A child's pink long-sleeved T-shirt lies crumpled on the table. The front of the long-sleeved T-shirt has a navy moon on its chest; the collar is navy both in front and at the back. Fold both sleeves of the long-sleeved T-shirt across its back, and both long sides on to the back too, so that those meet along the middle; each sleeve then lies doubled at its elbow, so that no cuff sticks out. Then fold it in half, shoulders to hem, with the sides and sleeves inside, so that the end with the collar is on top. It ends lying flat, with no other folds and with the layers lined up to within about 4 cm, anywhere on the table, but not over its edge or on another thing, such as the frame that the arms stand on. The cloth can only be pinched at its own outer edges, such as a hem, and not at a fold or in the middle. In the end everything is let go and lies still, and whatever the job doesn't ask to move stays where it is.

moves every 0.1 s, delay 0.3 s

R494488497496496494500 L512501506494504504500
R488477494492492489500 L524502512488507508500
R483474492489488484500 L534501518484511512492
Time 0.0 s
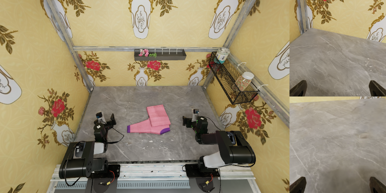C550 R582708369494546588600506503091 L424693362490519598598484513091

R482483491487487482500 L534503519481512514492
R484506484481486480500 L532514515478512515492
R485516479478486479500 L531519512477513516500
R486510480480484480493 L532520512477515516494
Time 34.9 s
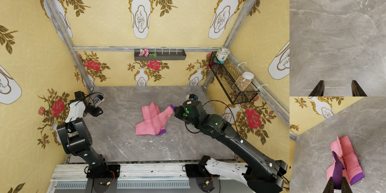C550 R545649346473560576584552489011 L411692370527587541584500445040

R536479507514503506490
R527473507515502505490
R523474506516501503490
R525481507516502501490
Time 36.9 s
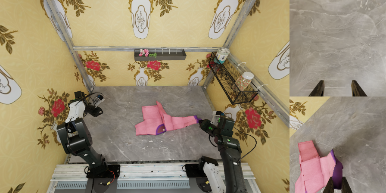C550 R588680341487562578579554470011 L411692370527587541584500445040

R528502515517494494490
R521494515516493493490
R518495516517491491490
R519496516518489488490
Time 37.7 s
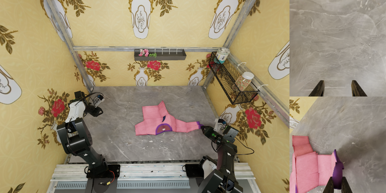C550 R597699340476557579574563477011 L411692370527587541584500445040

R522493515514493481490
R521495513512494482490
R520495513511496481490
R521497511509497481490
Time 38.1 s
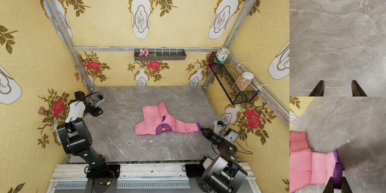C550 R598704341471554579575564484011 L411692370527587541584500445040

R522499510507499481490
R524501509505500482490
R524503508504501481490
R525505507503501481490
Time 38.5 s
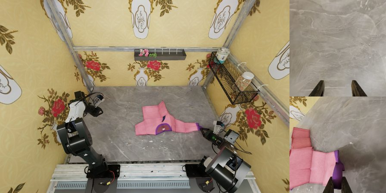C550 R597705342466549580576564493011 L411692370527587541584500445040

R525504507503502481490
R525503506502503481490
R524502506501504480490
R524502506501504481490
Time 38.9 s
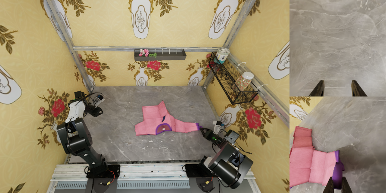C550 R597706342463546581576565498011 L411692370527587541584500445040

R524502505501505481490
R524502505500505481490
R523503505500505483490
R521505503498506486490
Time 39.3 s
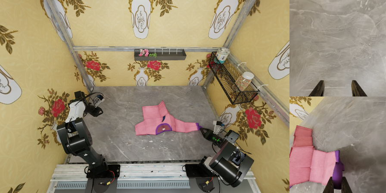C550 R598705343463545581577563500011 L411692370527587541584500445040

R518507502496506489490
R515509500495506492490
R513510499494505494490
R510510498494505495490
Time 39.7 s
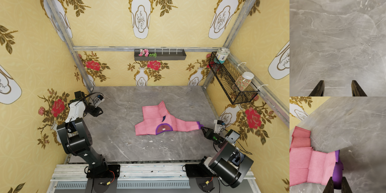C550 R600704344466544583582557503011 L411692370527587541584500445040

R507509497495504497490
R504508497496503499490
R500504498497501501490
R497502498499500503490
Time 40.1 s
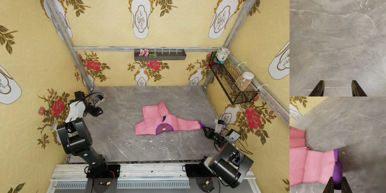C550 R603705345472547584586551500011 L411692370527587541584500445040

R495500499500499504490
R495498500501499503490
R495498500501499503490
R496497501501499503490
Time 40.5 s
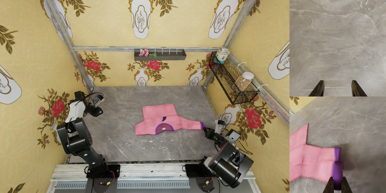C550 R605707344476552582587549495011 L411692370527587541584500445040

R496497501502499502490
R496497501502499502490
R497497501
R498496502
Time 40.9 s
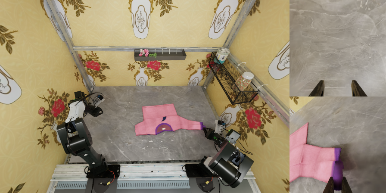C550 R604707344476552582587549495011 L411692370527587541584500445040

R498495502
R498495502
R499496502 L514501495499505500500
R500496502 L529502490498509499500
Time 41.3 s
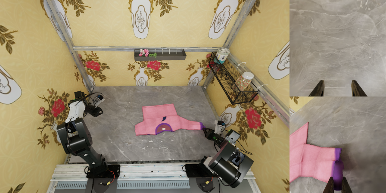C550 R604707343475552582586550494011 L411692370527587541584500445040

R500496502 L540503485498513499500
R500496502 L544500482499515499500
R500496502 L543496483501515499500
R499497501 L542495484501515499500
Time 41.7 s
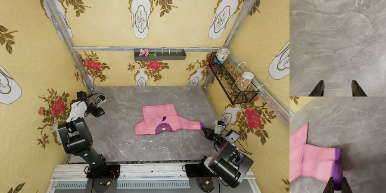C550 R604707343475552582586550494011 L418695368531588536580497440040

R499497501 L543497484501516498500
R499497501 L544498483501516497500
R499497501 L544499483501516496500
R499497501 L545498483502516495500
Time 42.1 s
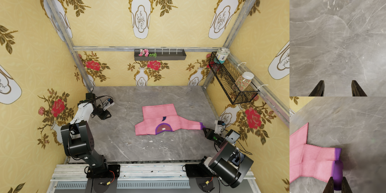C550 R604707344476552582586550494011 L431696364535589530570497428040

R499498501 L545498484503515494500
R499498501 L544498484503515494500
L545498486504515494500
L545498488505515493500
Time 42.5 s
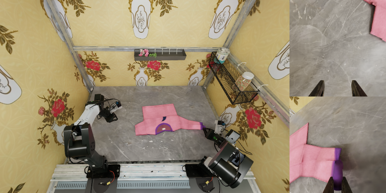C550 R604707344476551582587550494011 L445698358542588522557493418040

L545498488505515493500
L545498489505514492500
L545498489506514492500
L544499489505513491500
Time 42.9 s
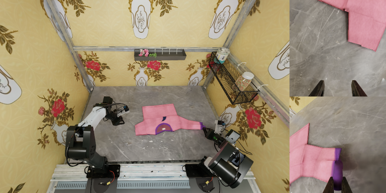C550 R604707344475551582586550495011 L458700352548587514542491410040

L545499489505513491500
L546499490505513490500
L546501490505513490500
L545504490504512490500
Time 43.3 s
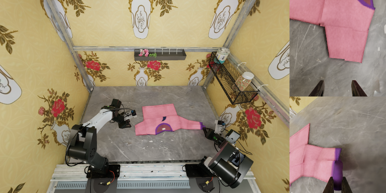C550 R604707344475551582586551495011 L470702348552585509529492405040

L545507490504511490500
L543507491503511490500
L532503495502508491500
L527501497502506491500
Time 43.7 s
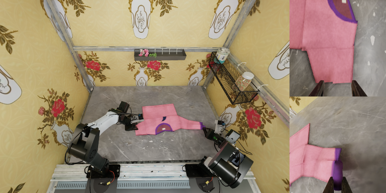C550 R604707344475551582586551495011 L483704343558581504514495401040

L525501497502505492500
L524502495502505493500
L523502494501505493500
L519501496501504494500
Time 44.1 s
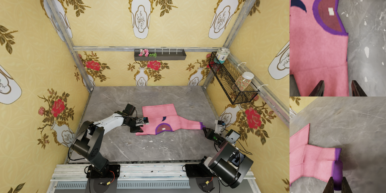C550 R604707344475551582586551495011 L493707341563578500504498400040

L516500497500503494500
L514500497500503495500
L513500497500503495500
L513501496500503495500
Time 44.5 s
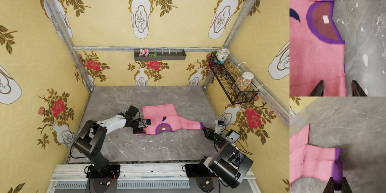C550 R604707344475551582586551495011 L498708339565576499499499400040

L513501496499503495500
L510500496499503496500
L508499498499502496500
L506497499499501496500
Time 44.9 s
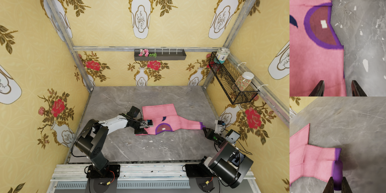C550 R604707344475551582586551495011 L500709339566575498497500400040

L506497499499501496500
L505498499499501497500
L505498498499501497500
L504498498
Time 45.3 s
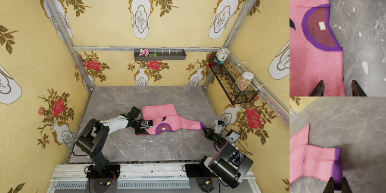C550 R604707344475551582586551495011 L501709338567574497496500400040

L503498499
hold
hold
hold
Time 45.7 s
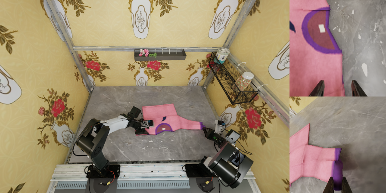C550 R604707344475551582586551495011 L502708338569572497495500400040

hold
L508508498
L514514497
L517517497499500500500
L515515501
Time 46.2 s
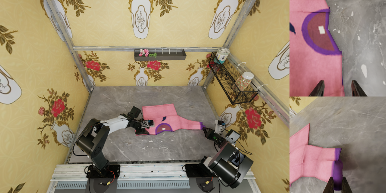C550 R604707344475551583586551495011 L503709338569572496495500400040

L512510505
L509506506502498500500
L505507506503498500500
L501508507503498501500
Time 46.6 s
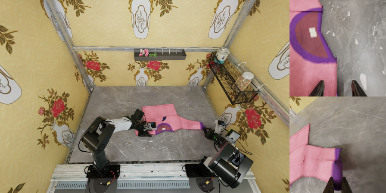C550 R604707344475551583586551495011 L509714335570571492493496400040

L499510506503498501500
L499510505502498502500
L498511505502498502500
L499508505502499502500
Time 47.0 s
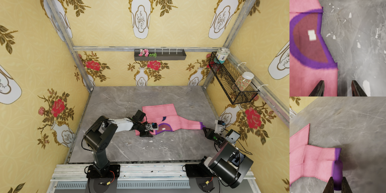C550 R604707344475551583586551495011 L510716336570571493493497400040

L498506505503499502500
L497506503502499502500
L497505503502499502500
L496506502501499503500
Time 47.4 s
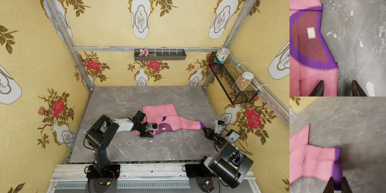C550 R604707344475551583586551495011 L511717336571570493493497400040

L496506502501499503500
L496505502501499503500
L496505502501499503500
L496505501500499503500
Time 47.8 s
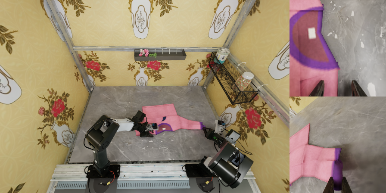C550 R604707344475551583586551495011 L511718336571570494493498400040

L496505500
L497504500
L497504499
L497504499
L498503499
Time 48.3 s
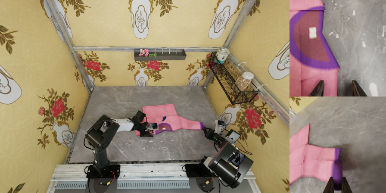C550 R604707344475551583586551495011 L511718337571570495494499400040

L498503499
L498503499
L498503499
L498503498
L498502498
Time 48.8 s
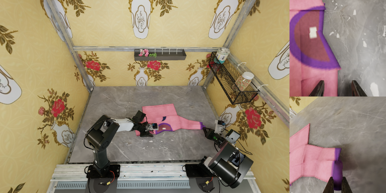C550 R604707344475551583586551495011 L511718337571571495494500400040

L498502497
L498503498
L498503498
L498502498
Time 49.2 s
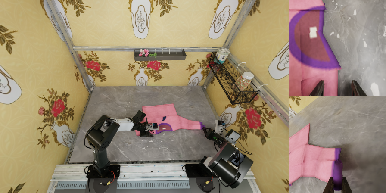C550 R604707344475551583586551495011 L511718337571571495493500400040

L498502498
L499502498
L499501498499499500495
L499500498499499500495
L498500498499499500492
L498500498499499500495
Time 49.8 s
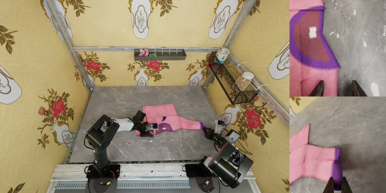C550 R604707344475551583586551495011 L511718337570571495493500400039

L499500498
L499500498
L499500498
L498500498
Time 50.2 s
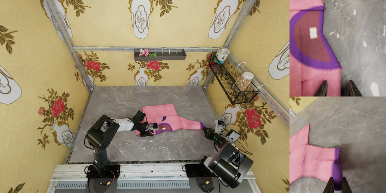C550 R604707344475551583586551495011 L511718337570571495493500400031

L499500498500500500494
L499500498500500500494
L499500498
L499500499
L499500499
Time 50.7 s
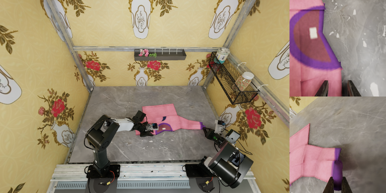C550 R604707344475551583586551495011 L511718337570571495493499400025

L499500498
L499500498500500500493
L499500499500500500493
L498500499
hold
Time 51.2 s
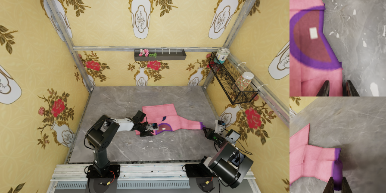C550 R604707344475551583586551495011 L511718337570571495493499400022

L499500498
L499500498
L499500498500500500481
L499500498500500500481
L499500498500500501489
